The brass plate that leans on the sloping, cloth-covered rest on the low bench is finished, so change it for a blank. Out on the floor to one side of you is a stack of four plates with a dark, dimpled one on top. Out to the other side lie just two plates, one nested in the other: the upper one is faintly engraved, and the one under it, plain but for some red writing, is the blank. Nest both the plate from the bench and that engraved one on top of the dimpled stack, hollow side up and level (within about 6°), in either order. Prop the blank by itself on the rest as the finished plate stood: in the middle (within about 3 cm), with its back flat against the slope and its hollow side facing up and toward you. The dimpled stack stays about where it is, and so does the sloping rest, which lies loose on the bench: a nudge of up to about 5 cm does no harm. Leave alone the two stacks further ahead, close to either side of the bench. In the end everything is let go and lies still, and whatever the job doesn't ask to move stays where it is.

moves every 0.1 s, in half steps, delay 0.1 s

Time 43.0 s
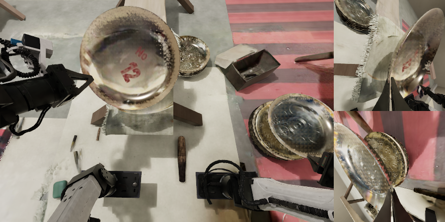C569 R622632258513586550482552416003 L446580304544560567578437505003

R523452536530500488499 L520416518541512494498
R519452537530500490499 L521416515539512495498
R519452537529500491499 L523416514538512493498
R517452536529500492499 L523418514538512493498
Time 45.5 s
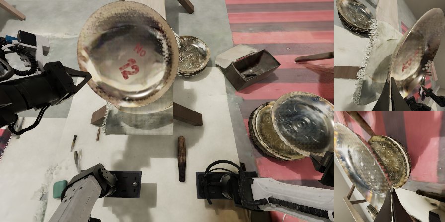C569 R623632259514584552481554418003 L446577305543556571579438501003

R512458530522494491499 L523436510529514491498
R511460528522494491499 L521450509522512491498
R512464523520496492499 L516458507517512493498
R510470520517496493499 L515462505515510494498
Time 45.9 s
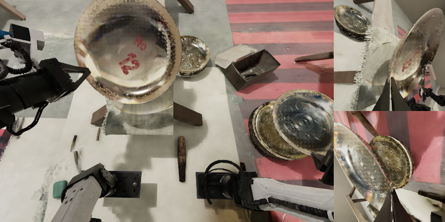C569 R624629260515582556482558420003 L446574306544552573578438497003

R506478515513498495499 L515464505515510494498
R505480513511498495499 L517464504515510494498
R505480513511498495499 L515464505515510494498
R505480513511498495499 L515464505515510494498
R505482513511498495499 L515466505515510494498
R505482513511498495499 L515466505515510494498
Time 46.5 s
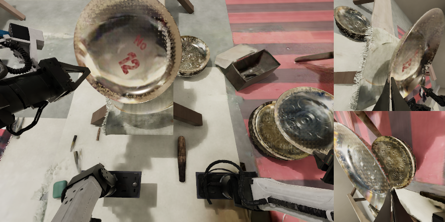C569 R624629261516580557483559421003 L446574306544552573578438497003

R505484511509498496499 L515466505515510494498
R506486509507498497499 L517466504512510493498
R506486509507498497499 L517466504512510493498
R506486509507498497499 L517466504512510493498
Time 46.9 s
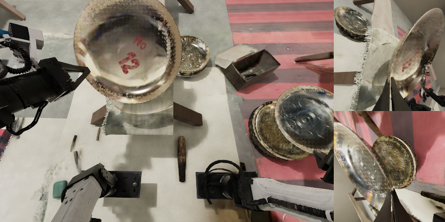C569 R625628261516580558483560422003 L446574306544552573578438497003

R506488509507498497499 L514466503512510493498
R503488507507498497499 L514466503512510493498
R503488507507498497499 L517466504512510493498
R502508506504500500499 L513486512510512494498
R500528504502502504499 L509508518509512494498
R494554502497504510499 L506536526506514493498
R487580499493504516499 L504566531501514493498
R475598497491506521499 L507582527500514494498
R467606494490506523499 L508578525500514496498
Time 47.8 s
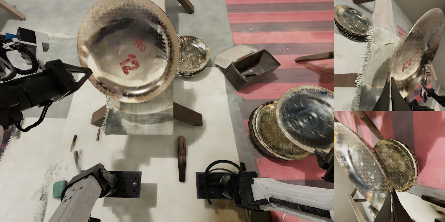C569 R626633262516580557483560422003 L445582309546553571577436498003

R469594493490506519499 L509556522506514498498
R478580494493504514499 L506542526509512501498
R484572493495502509499 L507538523511510500498
R483570496497502508499 L509540522508510499498
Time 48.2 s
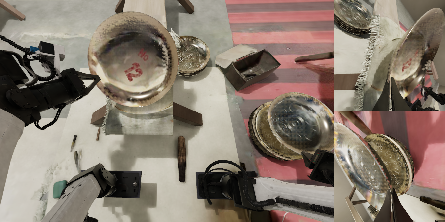C569 R625642261514582555479557420003 L445592311547553570577437496003

R479572496497502510499 L508542520506510498498
R472574496496502512499 L508544519505508496498
R458578481486504519499 L502556506496504502498
R445582466475504523499 L496566491485498506498
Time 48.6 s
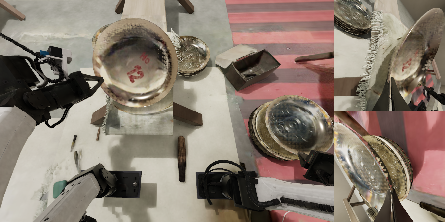C569 R626647261514583554479556420003 L445597313548554570577437495003

R434582454468506528499 L494570481477496507498
R426582450465506531499 L492574475473496509498
R433570458471504529499 L499560477478498505498
R439562462474506526499 L499558477478500505498
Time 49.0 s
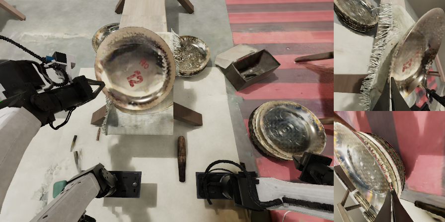C569 R623652259511587548477549416003 L443602313544559568580440501003

R442558463476506525499 L502552478482500503498
R443556465478508526499 L504550477481500501499
R443556465478508526499 L504550477481500501499
R443554467478508526499 L504548479481500501499
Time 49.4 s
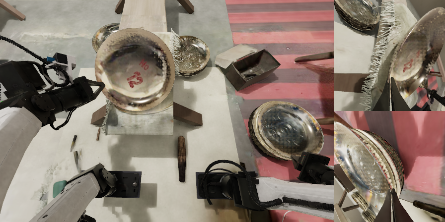C569 R623652258511588547478548415003 L443602313543559568580440501003

R443554467480508525499 L503548480481500501499
R444554464478508526499 L503548480481500501499
R444554464478508526499 L503548480481500501499
R443554467480508525499 L503548480481500501499
R443554467480508525499 L504548479481500501499
R443554465478508526499 L504546479481500501499
R443554467478508526499 L504546477481500501499
R443554467480508525499 L504546477481500501499
R444556464478508526499 L504546477481500501499
R444554464478508526499 L504546477481500501499
R443554467480508525499 L504546477481500501499
R443554465480508525499 L504544477483500500499
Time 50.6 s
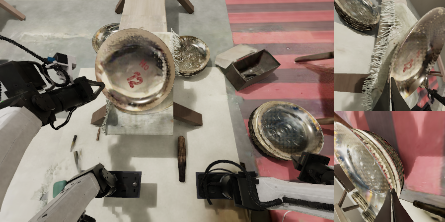C569 R623652258511588547478548415003 L443603313543559568581441500003

R443554465478508526499 L504542477482498499499
R443554467478508526499 L504540477480498499499
R443554467480508525499 L504540477480498499499
R444554464480508525499 L504540477480498499499
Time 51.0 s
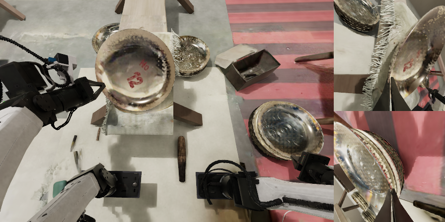C569 R623652258511588547478548415003 L443603313544559568581441499003

R444554464478508526499 L504540477480498499499
R443554467478508526499 L504540477480498499499
R443554467480508525499 L504540477480498499499
R444554464480508525499 L504540477480498499499
R444554464478508526499 L504540477480498499499
R443554467480508525499 L504540477480498499499
R443554467480508525499 L504538477480498499499
R500500500500500500499 L500500500500500500499
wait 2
R498502496
R498502496498502501514 L500502500500500500529
R498502496498502501514 L500502500500500500529
R500504494498502501510 L500500500500500500519
R495512487493502503500
R493514488493502503500
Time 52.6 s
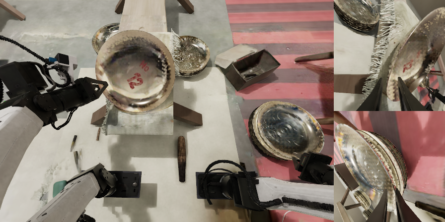C569 R623651260512586550478551417016 L443603313544559568581441499030

R493514488491502504500
R494500479491502504505 L489492489
R495486472491502504505 L478486479499500503500
R490466459491502504510 L467472462496502502505
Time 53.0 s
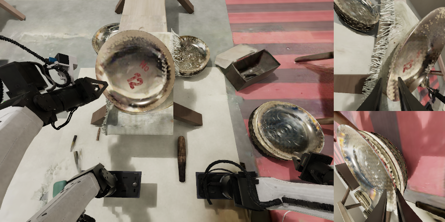C569 R625648259514585551478553418022 L442604311543560567581441501031

R483454448490500506508 L459456447496502502505
R469452444489498509512 L463436441501504502506
R453458442485496517508 L477432434504506498500
R429486442483498526509 L493436436503508497500
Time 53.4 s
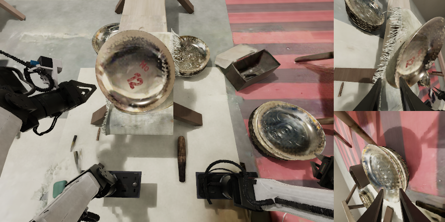C569 R631632254524581554484558420036 L433598304540561568582442503038

R419504449481498534505 L504440440505508496500
R421524461481496534500 L513454458503508497500
R432536469480496532500 L517466472503506497500
R439544473480498530500 L517472482503506497500
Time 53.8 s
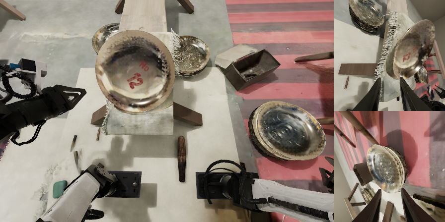C569 R628628252522581554484558420040 L433594300542561568582442501038

R446546472481500527500 L511474489
R448544472480500525500 L508472493
R449544471480500525500 L506472493
R449544471480500525500 L504472494
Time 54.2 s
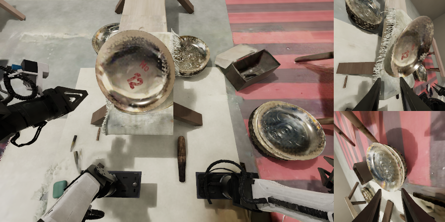C569 R627628252521581555483558420040 L433594299543560567581442500038

R449544471480500525500 L504472494
R450544473480500525500 L504472494
R450544473480500525500 L504474494
R454544471479500523500 L504474494
R456542472479500523500 L504474494
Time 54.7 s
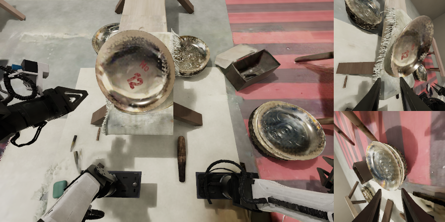C569 R626628252519581555483558420040 L434594299543560567581442500038

R458542472481500523500 L502472495
R458542472481502523500 L504474494
R460542471480502521500 L502476495
R461542473480502521500 L504480494
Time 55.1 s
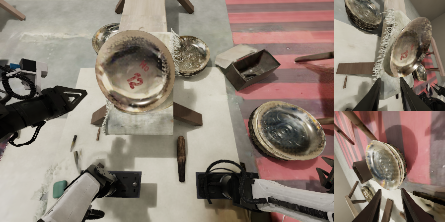C569 R626628252519582555483558420040 L434593299544560567581442499038

R461542473480502521500 L502482495
R461542473480502521500 L502482495
R461542473480502521500 L502482495
R461542473480502521500 L502482495
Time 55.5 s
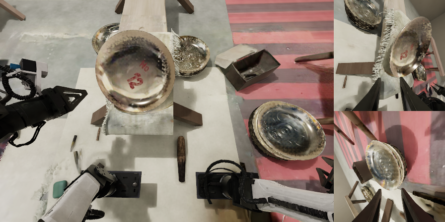C569 R626629252519582555483557420040 L434593299544560567581441499038

R462540475480502521500 L502482495
R467538477482500518500 L502482495
R473534481486500514500 L501484497
R478530483487500512500 L502490499
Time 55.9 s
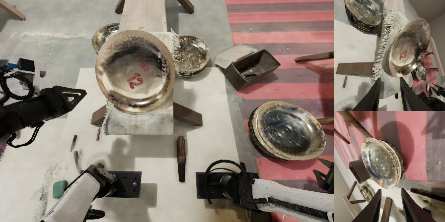C569 R623630250516584551481554418040 L434591299543559568581442499038

R479530485489500511500
R480528487489500511500
R480528487489500511500
R480528487489502511500
R480528487489502511500
R481528486489502511500
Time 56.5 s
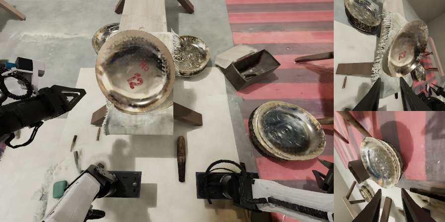C569 R623630250515585551480553418040 L434591298544559568581441499038

R484526487489502511500
R484526487489502511500
R484526487489502511500
R484524487491502510500
R484524487491502510500
R485524489491500510500
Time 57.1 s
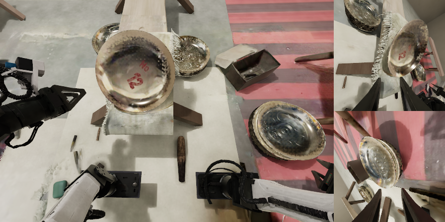C569 R623631250515585550480552417040 L434591298544559568581441499038

R485522491493500509500
R485522491493500509500
R485520491493500509500
R486520493495500509500
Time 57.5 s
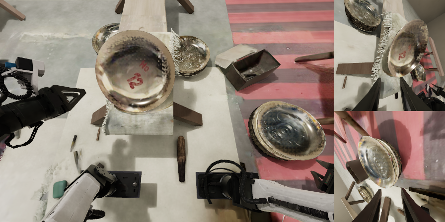C569 R622631249514586550480552417040 L434591298544559568581441499038

R498530494493502520461
R508542499491502532461
R531540502490502539484
R547530505489504537500
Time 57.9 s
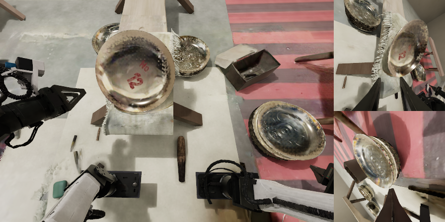C569 R624636249505587549474549416000 L434591298544559568581441499038

R548524506487504538500
R539528506487506542500
R528536506486506546500
R520540507487506548500
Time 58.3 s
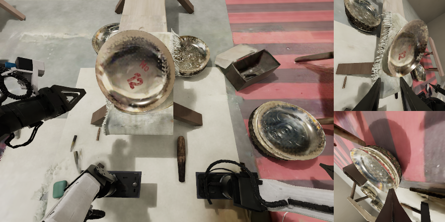C569 R637638251494588547468543415000 L434591298544559568581441499038

R506542509486504545500
R494544511486504540500
R477546513489504531500
R471552514491504521500
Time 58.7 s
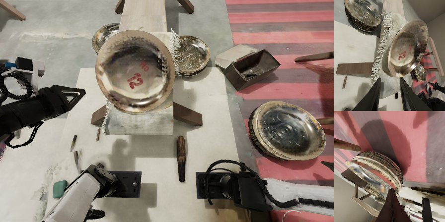C569 R641644254482587545461535415000 L434591298544559568581441499038

R473540509492502516500
R477534503492502512500
R491516495494502507500
R498500490494502502500
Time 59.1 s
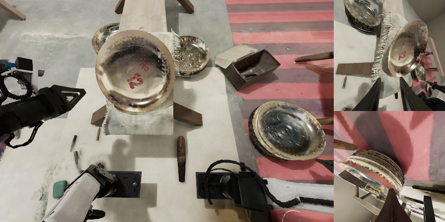C569 R640645255480587545460534415000 L434591298544559568581441499038

R498500490494502502500
R499500492
R498502494495502504500
R498502494495502504500
R498502494495502504500
R498500494494500502500
R498500494495500504500
R498500494
R498500494
R495502493495502504500
R495502493495502504500
R495502493495500504500
R495502493495500504500
R496502502495500504500
R497502508
R496508510
R494514511
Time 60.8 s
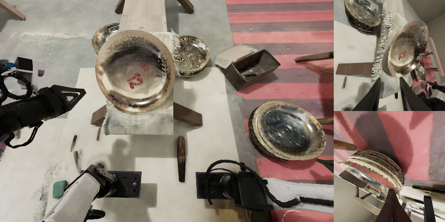C569 R640645255480587545459534415000 L434591298544559568581441499038

R493522514
R493528514
R491534515
R491542515
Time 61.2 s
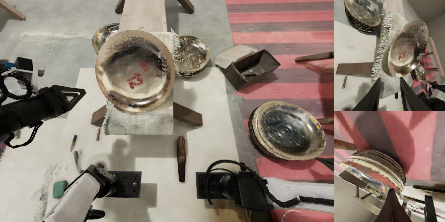C569 R639646257480587544459534415000 L434591298544559568581441499038

R489538511
R492534507
R491532506
R491530506
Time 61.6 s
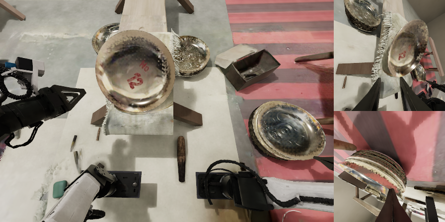C569 R639646257480587544459533415000 L434591298544559568581441499038

R491532506
R491530506
R491532506
R491530506
R491530506
R491532506
R491532506
R491530506
R491530506
R486538512498500505500
R479544517499500507500
R475548523501498508500
R470552527502498510500
R466550529503498512500
R463552530502496514500
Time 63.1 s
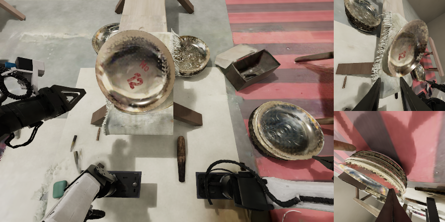C569 R639648258480588544459533415000 L434591298544559568581441499038

R464548528502496514500
R466546527503496514500
R467540524503498512500
R467540524503498512500
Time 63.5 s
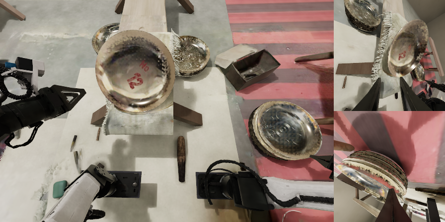C569 R639649258479587544459533415000 L434591298544559568581441499038

R467540524503498512500
R469538524503496512500
R469538524503496512500
R469538524503496512500
R469538524503496512500
R469538524503496512500
R469538524503496512500
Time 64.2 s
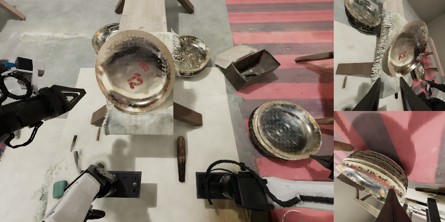C569 R638650259479587544458533415000 L434591298544559568581441499038

R470534521503498512500
R474526515502498510500
R481516508500500506500
R483514507500500506500
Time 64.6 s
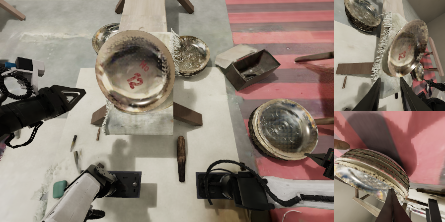C569 R637652260477587544459533415000 L434591298544559568581441499038

R483514507500500506500
R483514507500500506500
R483514507500500506500
R483514507500500506500
R483514507500500506500
R483514507500500506500
R483514507500500506500
R483514507500500506500
R493492494500500504500
R505468481498500501500
R510452477501500493514
R514438471502500484508
R522424469503500471513
R527412465505500459506
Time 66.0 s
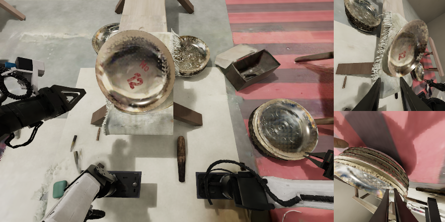C569 R635651259476586545459533415011 L434591298544559568581441499038

R538406467507500448515
R548408470506500441510
R548414470506498439515
R546418470506498439510
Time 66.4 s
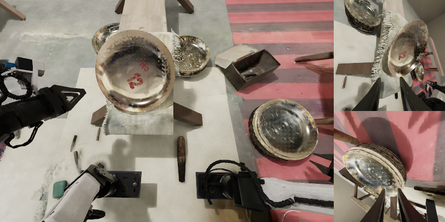C569 R634642256491588547465541416030 L434591298544559568581441499038

R545424473505498444510
R546430475502498447505
R546440479502498458500
R543450483501498465500
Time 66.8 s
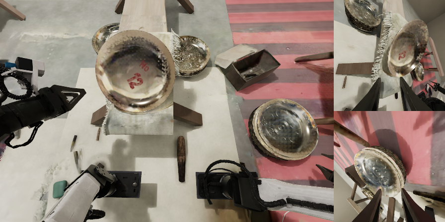C569 R635637255503587549473548417040 L434591298544559568581441499038

R539456484500500472500
R534458484500500474500
R533458485499500477500
R531458485499500477500
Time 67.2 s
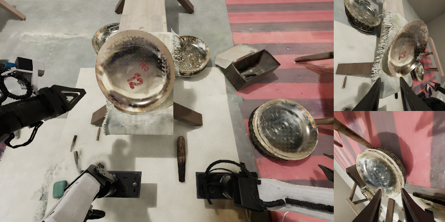C569 R636637255505587549474549417040 L434591298544559568581441499038

R532458483499502477500
R532458483499502477500
R530456484499502477500
R532456483500502478500
R533456485500502478500
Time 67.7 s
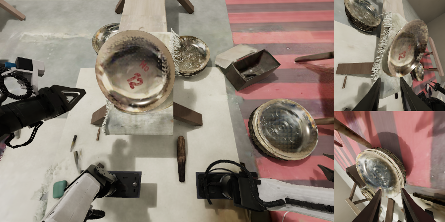C569 R636637255504587549474549416040 L434591298544559568581441499038

R533456485499502477500
R534456484499502477500
R500500500500500500500
hold
R503498497
R507494495
R508490493
R510490492
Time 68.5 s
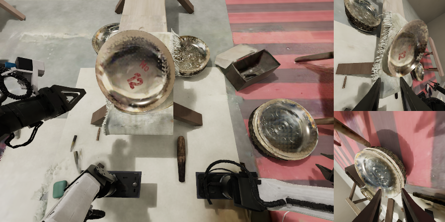C569 R635638255503587549474548416040 L434591298544559568581441499038

R508490493
R510490492
R510488492
R510488492
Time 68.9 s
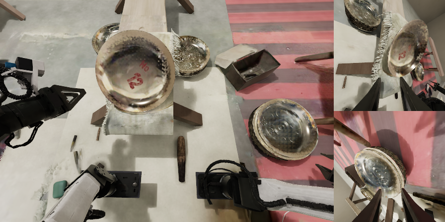C569 R635638255503587549474548416040 L434591298544559568581441499038

R510488492
R510488492
R510488492
R508488493
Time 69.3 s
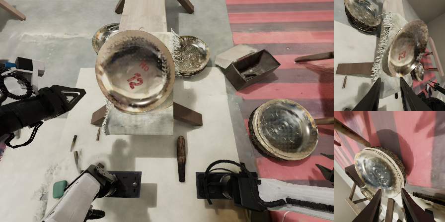C569 R635638255503587549474548416040 L434591298544559568581441499038

R509490494
R507490497
R507490497
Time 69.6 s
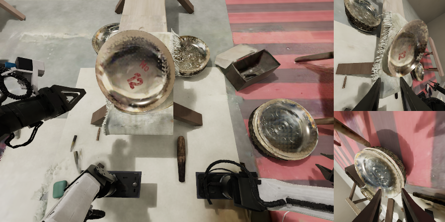C569 R635638255503587549474548416040 L434591298544559568581441499038

done
